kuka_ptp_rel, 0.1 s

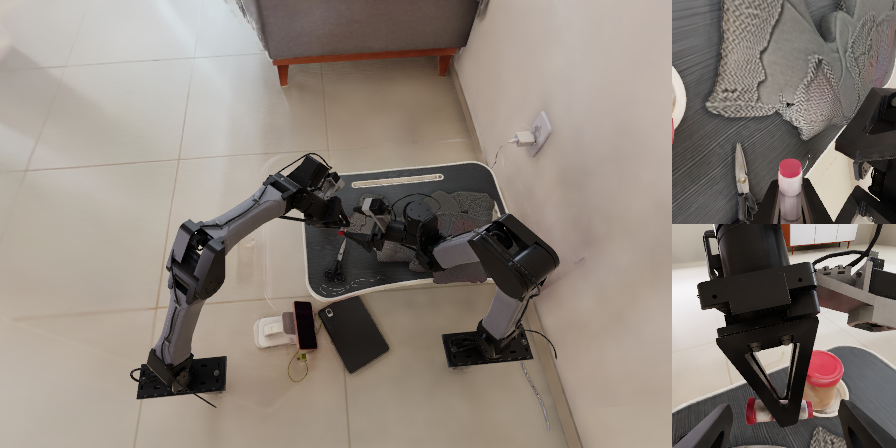R joints 30 103 34 56 -34 -8, 325 -77 122, 42 89 -18, 90 -43 0, 74. L joints -42 131 111 -43 34 -32, 336 -53 99, -10 -65 -75, -28 -70 65, 14. Camera -135 -4 995, 46 -3 -88, -9 -100 -2

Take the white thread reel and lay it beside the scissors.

R: PTP_REL {A1 -2.05, A2 -3.37, A3 -1.87, A4 -2.27, A5 -1.38, A6 -0.68}
R: GRIP(74.9)
L: PTP_REL {A1 -1.61, A2 -0.11, A3 0.21, A4 -1.08, A5 -3.91, A6 0.25}
L: GRIP(9.2)
